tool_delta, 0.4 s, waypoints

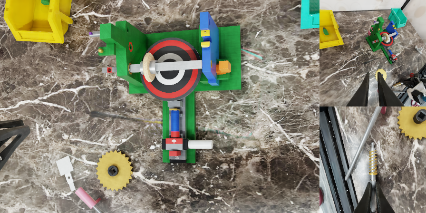R -214 664 -196, -38 92 6, 24 3 97, 12. L -406 490 7, 52 71 48, 83 -27 -49, 18. Camera 692, -31 95 8, 95 32 0

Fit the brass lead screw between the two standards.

R523535459501501501488 L500500500500500500499
